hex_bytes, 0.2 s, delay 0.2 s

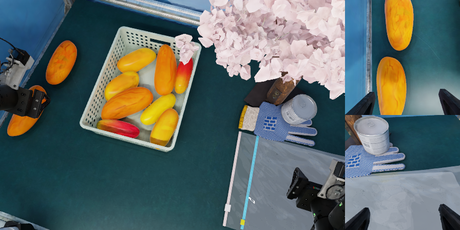R 365 703 102, 24 59 77, 95 1 -31, 92. L -376 651 309, 8 88 47, 95 8 -31, 89. Camera 762, 0 93 36, 100 0 0

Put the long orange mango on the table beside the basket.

80080080080080080000089C8BD7D67E47FB7D7057
